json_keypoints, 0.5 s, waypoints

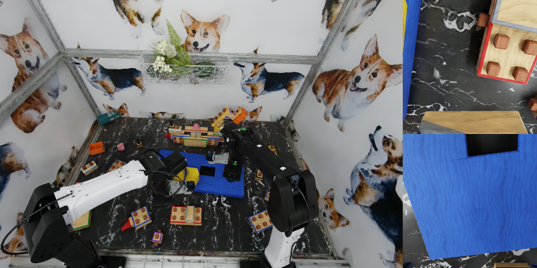R 339 -189 115, 2 -1 -100, 97 -23 2, 85. L 216 73 118, 3 -4 -100, -98 -18 -3, 63. Camera -49 -51 803, 65 0 -76, 2 -100 2
{"right": {"points": [336.9, -187.8, 234.6, 287.8, -176.9, 113.6, 390.0, -201.5, 115.6]}, "left": {"points": [211.7, 78.1, 237.4, 174.8, 65.4, 116.6, 256.6, 80.7, 118.7]}}

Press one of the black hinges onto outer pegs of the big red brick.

{"right": {"points": [380.5, -329.7, 210.3, 333.4, -315.5, 88.7, 435.2, -344.3, 92.0]}, "left": {"points": [180.6, 23.0, 186.6, 159.4, 24.5, 66.6, 201.9, 23.7, 66.6]}}
